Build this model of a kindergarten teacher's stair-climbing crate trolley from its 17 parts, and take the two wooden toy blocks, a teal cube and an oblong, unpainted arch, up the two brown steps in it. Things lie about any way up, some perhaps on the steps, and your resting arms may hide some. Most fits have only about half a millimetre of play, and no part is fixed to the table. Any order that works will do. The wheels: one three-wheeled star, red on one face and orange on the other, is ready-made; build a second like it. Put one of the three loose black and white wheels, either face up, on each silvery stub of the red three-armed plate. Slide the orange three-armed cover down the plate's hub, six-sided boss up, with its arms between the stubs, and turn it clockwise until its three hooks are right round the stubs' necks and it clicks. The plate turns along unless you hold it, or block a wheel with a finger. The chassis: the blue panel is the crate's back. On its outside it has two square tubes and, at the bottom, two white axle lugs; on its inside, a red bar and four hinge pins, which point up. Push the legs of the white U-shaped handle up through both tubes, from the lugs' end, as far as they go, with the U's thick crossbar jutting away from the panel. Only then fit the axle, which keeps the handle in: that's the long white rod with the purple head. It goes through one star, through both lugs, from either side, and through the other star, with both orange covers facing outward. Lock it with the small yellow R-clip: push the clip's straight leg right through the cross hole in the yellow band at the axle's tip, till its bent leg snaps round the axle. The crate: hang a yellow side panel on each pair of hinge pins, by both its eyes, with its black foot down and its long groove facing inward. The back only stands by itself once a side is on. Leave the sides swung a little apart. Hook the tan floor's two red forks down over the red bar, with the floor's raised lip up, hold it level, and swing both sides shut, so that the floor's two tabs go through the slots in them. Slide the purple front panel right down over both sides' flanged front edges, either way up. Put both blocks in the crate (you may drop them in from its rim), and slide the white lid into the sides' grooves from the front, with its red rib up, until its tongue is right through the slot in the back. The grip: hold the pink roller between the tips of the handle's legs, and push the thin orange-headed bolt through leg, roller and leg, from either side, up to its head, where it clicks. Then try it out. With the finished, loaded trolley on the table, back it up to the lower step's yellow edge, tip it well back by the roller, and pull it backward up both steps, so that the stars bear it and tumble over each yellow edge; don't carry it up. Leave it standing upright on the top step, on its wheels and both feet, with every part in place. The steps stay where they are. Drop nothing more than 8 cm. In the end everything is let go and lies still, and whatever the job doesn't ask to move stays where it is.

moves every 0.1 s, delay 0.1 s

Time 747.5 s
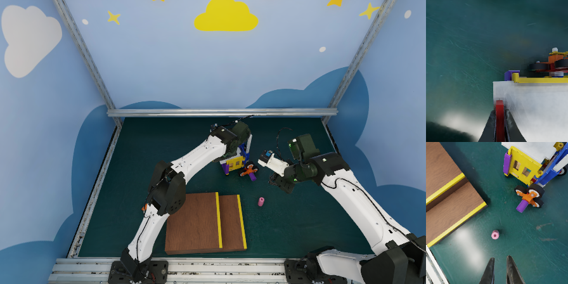C551 R546678348457586527555501584016 L501694390482586548594500535008

L501503493499495499493
L502503493499495498493
L502503493499495498493
L502503493499495498493
L503503493499495498493
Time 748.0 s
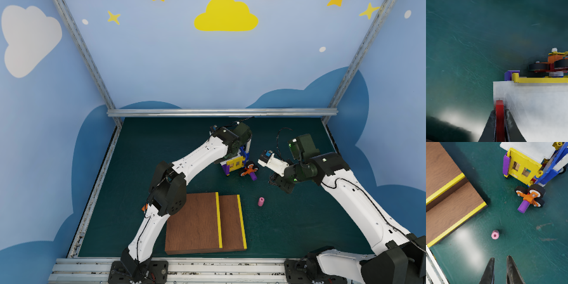C551 R546678348457586527555501584016 L501694389480586548592499540008

L503504493499495498493
L503504493499495498493
L502503496498498499493
L502503499
L503502500498501500493
